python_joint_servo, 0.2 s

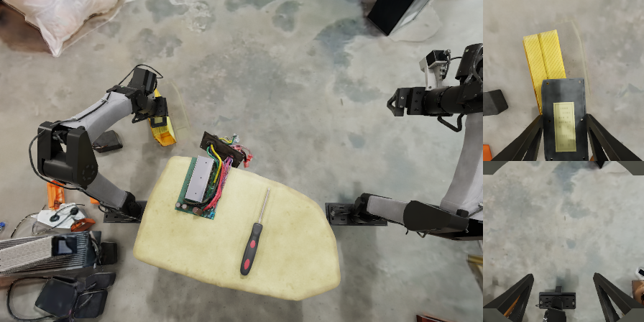R joints -12 76 99 -85 -6 -11, 269 -439 404, 47 1 -88, 0 -100 -1, 92. L joints -14 99 66 -37 -7 -22, 373 338 159, 34 6 -94, 16 -99 0, 62. Camera -76 2 985, 29 1 -96, 1 -100 -1
right.servo_j([-0.215, 1.321, 1.725, -1.489, -0.097, -0.188])
right.gripper.move(0.092)
left.servo_j([-0.239, 1.724, 1.148, -0.654, -0.124, -0.378])
left.gripper.move(0.062)

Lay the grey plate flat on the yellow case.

left.servo_j([-0.198, 1.764, 1.178, -0.620, -0.211, -0.515])
left.gripper.move(0.021)
